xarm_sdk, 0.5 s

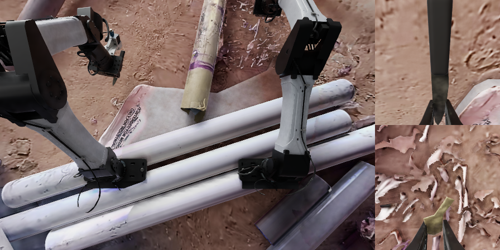R 638 -294 40, 46 -8 -88, -12 -99 3, 22. L 348 289 60, -1 0 -100, -20 -98 0, 16. Camera 43 18 703, 17 0 -99, 0 -100 0
right.set_servo_cartesian([638.3, -293.8, 39.6, 178.4, -28.1, -6.2])
right.set_gripper_position(196)
left.set_servo_cartesian([347.6, 288.7, 59.8, 179.8, 0.7, -11.7])
left.set_gripper_position(143)

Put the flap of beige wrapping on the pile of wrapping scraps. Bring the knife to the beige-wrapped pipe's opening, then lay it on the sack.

right.set_servo_cartesian([639.7, -286.4, 41.2, 180.0, -28.2, -6.5])
right.set_gripper_position(359)
left.set_servo_cartesian([347.4, 288.7, 59.8, 179.8, 0.7, -11.7])
left.set_gripper_position(91)
